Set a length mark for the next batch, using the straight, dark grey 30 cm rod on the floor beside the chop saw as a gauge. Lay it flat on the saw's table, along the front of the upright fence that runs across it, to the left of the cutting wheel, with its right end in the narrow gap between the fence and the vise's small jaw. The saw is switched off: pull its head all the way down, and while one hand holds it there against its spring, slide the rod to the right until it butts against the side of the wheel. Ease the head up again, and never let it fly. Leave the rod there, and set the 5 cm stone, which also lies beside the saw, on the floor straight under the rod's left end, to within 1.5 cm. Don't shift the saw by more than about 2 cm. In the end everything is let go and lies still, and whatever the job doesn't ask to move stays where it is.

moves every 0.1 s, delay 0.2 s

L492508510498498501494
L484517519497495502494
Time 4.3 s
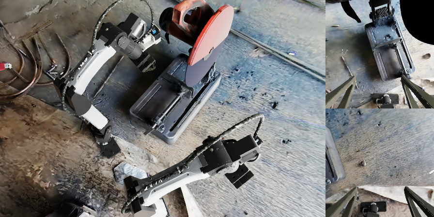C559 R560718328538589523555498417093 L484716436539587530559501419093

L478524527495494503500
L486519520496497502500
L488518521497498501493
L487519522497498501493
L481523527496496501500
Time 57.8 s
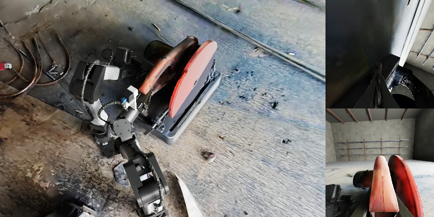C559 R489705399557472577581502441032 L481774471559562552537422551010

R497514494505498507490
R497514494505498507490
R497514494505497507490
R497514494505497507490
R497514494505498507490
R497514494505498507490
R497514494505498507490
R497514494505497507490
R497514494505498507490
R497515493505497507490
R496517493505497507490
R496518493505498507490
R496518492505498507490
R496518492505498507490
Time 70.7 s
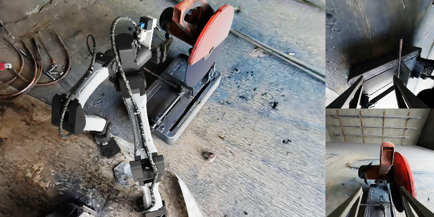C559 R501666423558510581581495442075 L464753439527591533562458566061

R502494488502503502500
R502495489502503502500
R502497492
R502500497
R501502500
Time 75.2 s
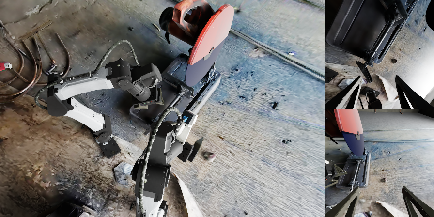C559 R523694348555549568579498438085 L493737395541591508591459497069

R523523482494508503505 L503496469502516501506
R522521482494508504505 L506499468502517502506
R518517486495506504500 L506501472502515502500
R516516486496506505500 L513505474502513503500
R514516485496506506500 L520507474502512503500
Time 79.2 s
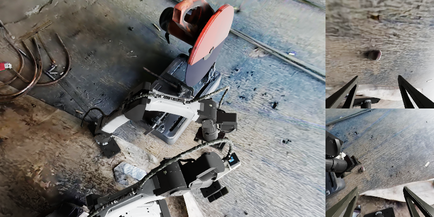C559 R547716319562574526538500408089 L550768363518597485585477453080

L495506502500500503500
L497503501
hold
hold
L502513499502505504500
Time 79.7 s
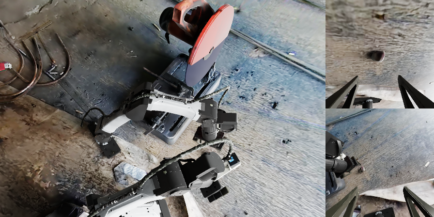C559 R547716319562574526538500408089 L549770364514598485586480453080

L505524497504511508500
L508535497505514512500
L507537496506515513500
L499525497505512510500
L496517499504508509500
L495512500504505508500
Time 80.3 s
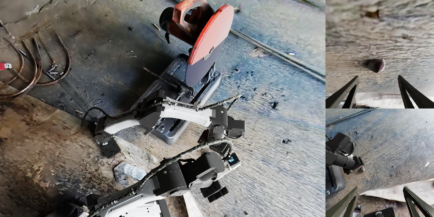C559 R547716319562574526538500408089 L553783363501599487581491442080

L499512499504503507500
L496514499504502507500
L493514499504501506496
L493510499503501504500
L496508499503501502500
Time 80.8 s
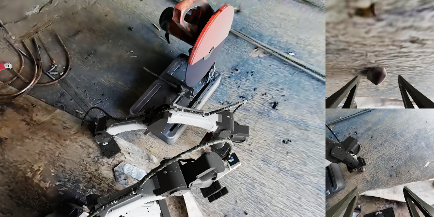C559 R547716319562574526538500408089 L554787364494599488580497440080

L496510499503501502500
L497512499503501501500
L498513498503501501500
L499510498
L501505498
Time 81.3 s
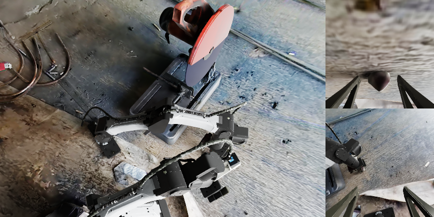C559 R547716319562574526538500408089 L552790364491599488580501440077

L501505498
L501505498
L501505498
L501505498
L501505498
L501505498
L501505498
L501505498
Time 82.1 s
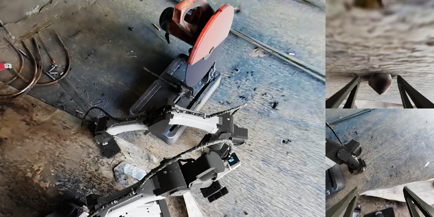C559 R547716319562574526538500408089 L552790364491599489579501439077

L501505498
L501505498
L501505498
L501505498501501500460
L501505498501501500460
L499505499501501501460
L499504499501500501460
L499504499501500501460
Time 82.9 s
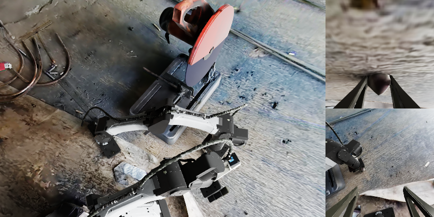C559 R547716319562574526538500408089 L552791364492599490579500439046

L499504499501500501460
L499504499
L499504500
L499504499
L499504499
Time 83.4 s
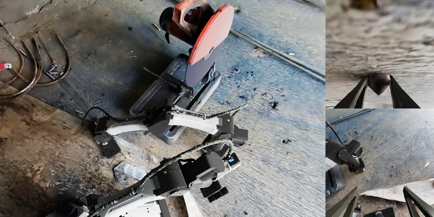C559 R547716319562574526538500408089 L552791364492599491579501438046

L499504499
L499504499
L499504500
L499504500
L499504500
L499504500
L499504500
L499504500
L499504500
L496493500499500497490
L494482500498500494490
L491472501498500491490
L489462501497500490490
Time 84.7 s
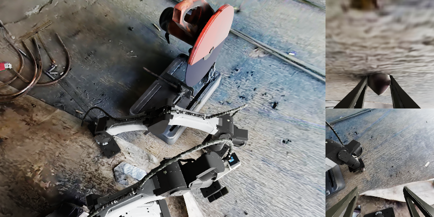C559 R547716319562574526538500408089 L552791364495599491579498438046

L481449505498497489490
L481434508498494484490
L478420507498491479490
L493427505498492479490
L490427504498492478490
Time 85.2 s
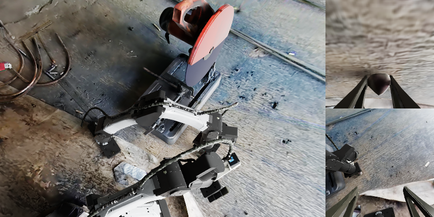C559 R547716319562574526538500408089 L541784365499600491580496441046

L481431501498491479490
L462430499498490481490
L457420496498490480490
L474433498497493482490
L472438500497492484490
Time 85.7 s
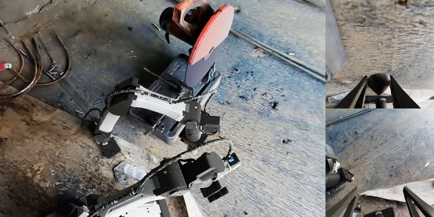C559 R547716319562574526538500408089 L529765364516598492583482448046

L462446508498491488490
L447444513498490488490
L448443520498490487490
L453448526499489488490
L459459529499489490490
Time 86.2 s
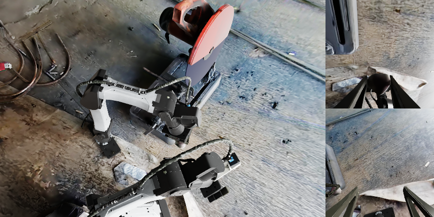C559 R547716319562574526538500408089 L515748365529595492584470455046

L469474523500491494490
L470478528500490494490
L469478532500488493490
L465476538500486492490
L470476530500489492490
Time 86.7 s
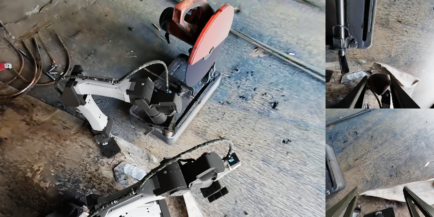C559 R547716319562574526538500408089 L504741373533594496587467464046

L473480532500487492490
L474486536500484493490
L476489536500483494490
L477488538500481493490
L480490540500479493490
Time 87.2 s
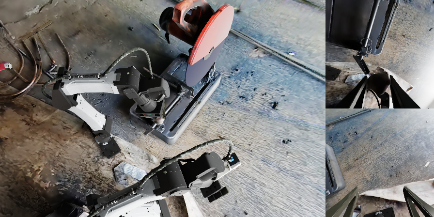C559 R547716319562574526538500408089 L495738386536593503592465481046

L484491532500483494490
L485492532499482494490
L486493534499481494490
L487493529500483494490
L488495529499484494490
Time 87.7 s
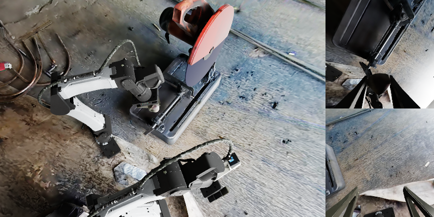C559 R547716319562574526538500408089 L491739400533594512594466505046

L490497532499483494490
L490497532499484494490
L490498533499485494490
L490498533499486493490
L488499537499485494490
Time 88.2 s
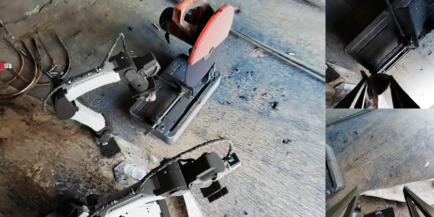C559 R547716319562574526538500408089 L487742412528595516591469526046

L487501537499488494490
L487501537498490494490
L486502537498491493490
L491497526500495493490
L491496525501496493490
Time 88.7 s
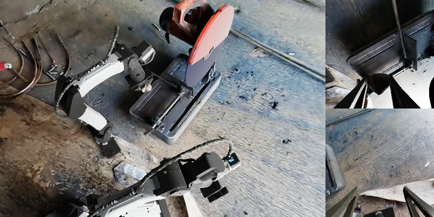C559 R547716319562574526538500408089 L481748428522596515583474548046

L489496528500496493490
L485499535498494493490
L490494529501496493490
L493490529501498491490
L492488532501498490490
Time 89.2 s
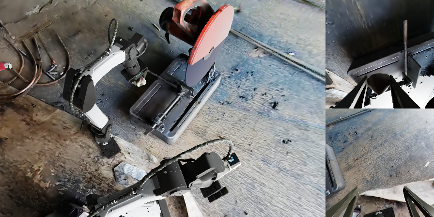C559 R547716319562574526538500408089 L474756441518598508576481562046

L488491539499496491490
L489491530501497492490
L492492528500497492490
L492491530499497492490
L489494538497495492490
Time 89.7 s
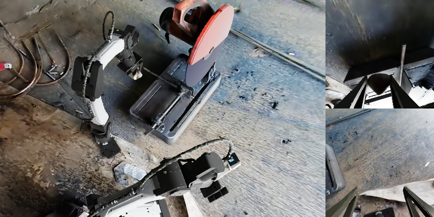C559 R547716319562574526538500408089 L470760453521598502571484568046

L490493528498496493490
L492495524496496493490
L494495524495496493490
L494500532493495492490
L494497523495496493490
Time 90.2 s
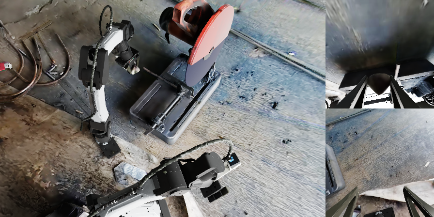C559 R547716319562574526538500408089 L466766466524597494566489575046

L497500519494497493490
L501499516494497493490
L503501519493497493490
L501499514494497494490
L501496508495498494490
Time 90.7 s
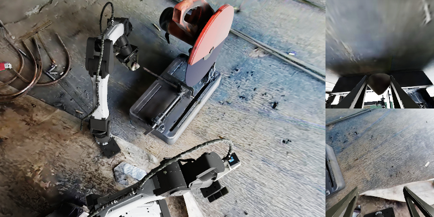C559 R547716318562574526538500408089 L466776477527595483562497578046

L501490505497498494490
L502488505498498494490
L502489504498498494490
L501488503498498494490
L501487503498498495490
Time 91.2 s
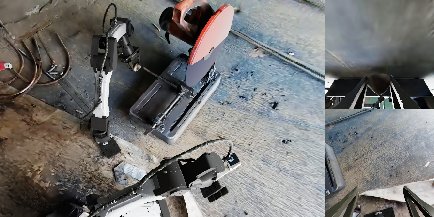C559 R547716318562574526538500408089 L467782481528593476561502579046

L500485504499498495490
L500485504499498495490
L500485503499498495490
L500483501500498495490
L499481500500498495490
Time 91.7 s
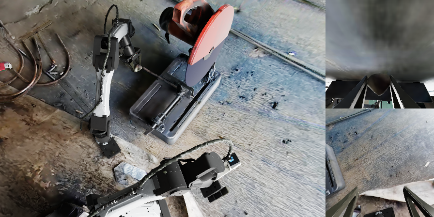C559 R547716318562574526538500408089 L468785482529592473561504579046

L499478500501498495490
L498478500501498495490
L498478500501498495490
L498479500501498495490
L498480501502498496490
L499483501502499497490
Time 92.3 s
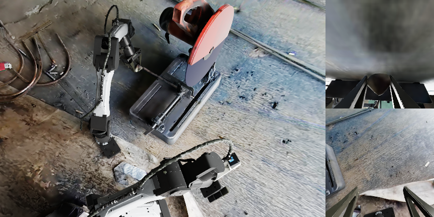C559 R547716318562574526538500408089 L468785482531591472560505580046

L501485501503500498490
L502486502504501499490
L501489502503500500490
L501495501
hold
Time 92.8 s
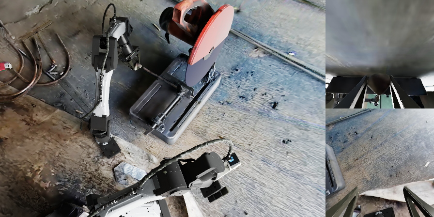C559 R547716318562574526538500408089 L467781482533590473559502580046

L500504500
L500504500
L500503500
L500504500
L500503500
L499503500
L499503500
L499503500
L500503500
L507509493
L514515487
L513514487
L517508490
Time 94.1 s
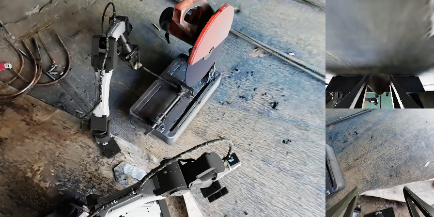C559 R547716318562574526538500408089 L467782481533590473559503581046

L516501496506500499490
L515501495505500498490
L512499497505500498490
L511501499504500498490
L509501499503499498490
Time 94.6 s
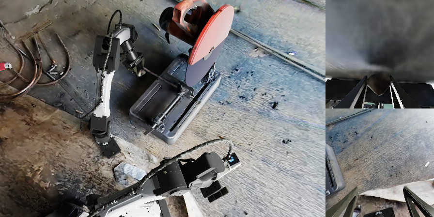C559 R547716318562574526538500408089 L473788475531590471560505580046

L509500498503499498490
L509500498503500498490
L510500497503500498490
L511501497502500498490
L511502496502501498490
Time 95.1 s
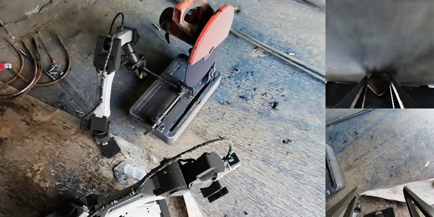C559 R547716318562574526538500408089 L474790475532591473559504581046

L510502496
L510502496501502497490
L510502496501502497490
L510502496501502498490
L510502496501502498490
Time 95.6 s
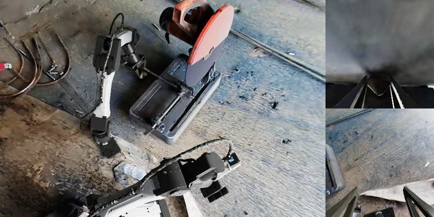C559 R547716318562574526538500408089 L474790475532591474558503581046

L510502496501502498490
L510502496
L509502496499501497490
L508502497499501497490
L508502497499500497490
L507501497499500497490
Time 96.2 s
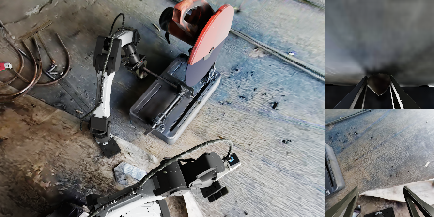C559 R547716318562574526538500408089 L474790475531592475559502581046

L507501497499500497490
L507501497498501497490
L507501497498501497490
L507501497498501497490
L507501497498501497490
L507501497498501497490
L507501497498501497490
L507501497498500497490
L507501497498500497529
L507501497498501497529
L496503500499499501526
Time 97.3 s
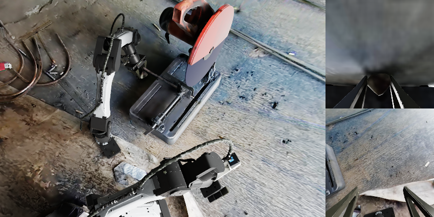C559 R547716318562574526538500408089 L476790474532591475559501581046

L485504504500498504500
L483504506500498505500
L485504505500498505500
L490503503500500504500
L490488505501501503500
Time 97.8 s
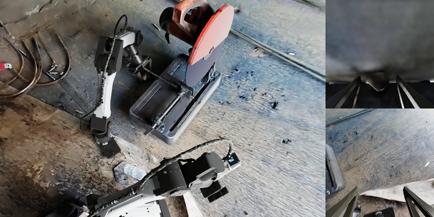C559 R547716318562574526538500408089 L479790473536589473559500581073

L487477508
L480465511503500502500
L475460510504500502500
L467456507508500503500
L462449507512501503500
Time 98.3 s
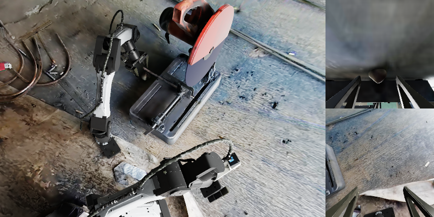C559 R547716318562574526538500408089 L473785478533591476558500581073

L459441510517501503500
L457438512520502504500
L472453509516502503500
L486469505510503502500
L498483502506503501500
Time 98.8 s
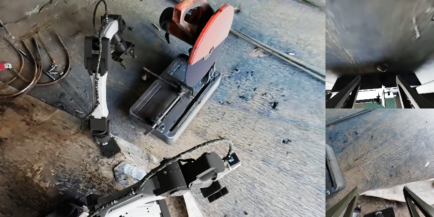C559 R547716318562574526538500408089 L459771481530595488557492582073

L502488501504503500500
L503488501504502499500
L504488501504502499500
L503488502504502499500
L503489502504501499500
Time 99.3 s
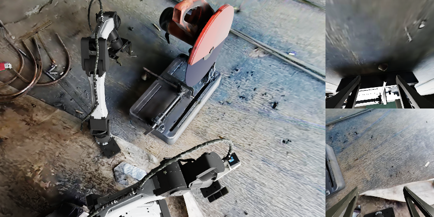C559 R547716318562574526538500408089 L455768482528595491557491581073

L503490502504501499500
L502494501
hold
L501502501
L501503501
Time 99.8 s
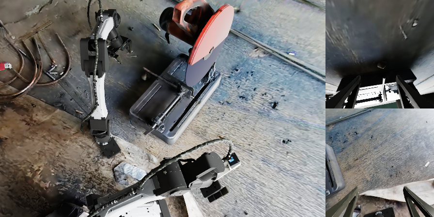C559 R547716318562574526538500408089 L456765482529596494559487580073

L500503501
L500503501
L500503501
L500503500
L500503500
L500503499
L500503499
L500503498
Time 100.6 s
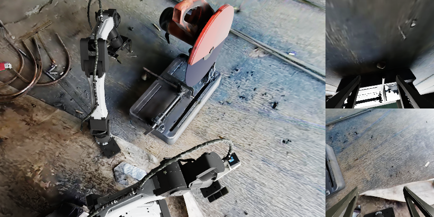C559 R547716318562574526538500408089 L456765483529596495559486580073

L510500488501499501500
L520497477503499502500
L523491475506498502500
L526482478510497502500
L524481481513495502500
L519486483510495503500
L521488482510495503500
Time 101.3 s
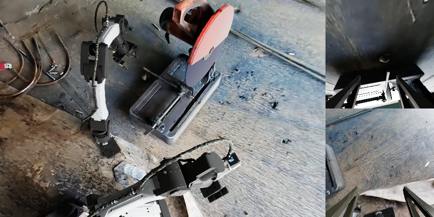C559 R547716318562574526538500408089 L464764472528596497561485578073

L522489482510494503500
L519491483509494503500
L521488482510493503500
L519488484510493503500
L518490483509493503500
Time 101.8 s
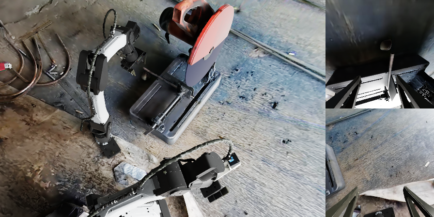C559 R547716318562574526538500408089 L475761460525597506561479577073

L510492491507493502500
L507493495507493502500
L506494496506494502500
L506494495506494502500
L507493495506495501500
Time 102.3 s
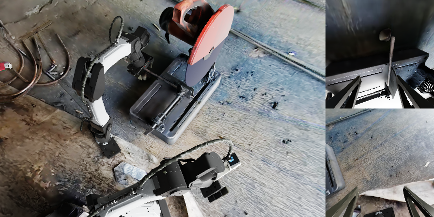C559 R547716318562574526538500408089 L482759453523597513559476577073

L504494497506495501500
L503494499505495501500
L503495499505496502500
L503495499505496501500
L503494498505496501500
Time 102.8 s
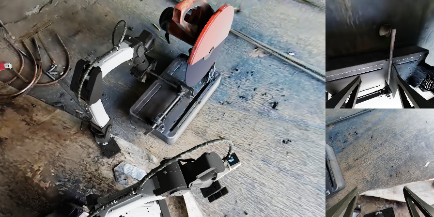C559 R547716318562574526538500408089 L485758449522596516559474577073

L501494500504496501500
L499495502504497501500
L498496504503497501500
L497496504503497501500
L498496504503497500500
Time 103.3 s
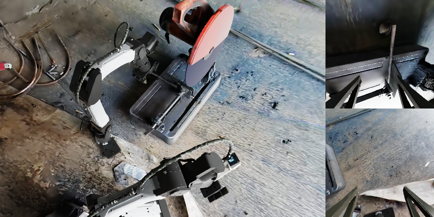C559 R547716318562574526538500408089 L487757448521596518558473577073

L498496504503498500500
L498496503503498500500
L499497503
L499499502
hold
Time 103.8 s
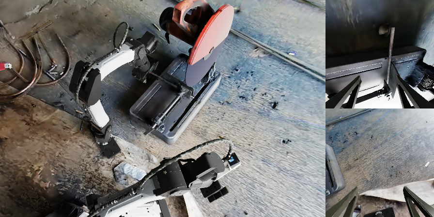C559 R547716318562574526538500408089 L486756449520596521557471577073

hold
hold
hold
hold
hold
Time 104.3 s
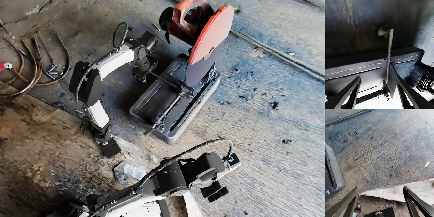C559 R547716318562574526538500408089 L486756449520596522556471577073

hold
hold
hold
hold
hold
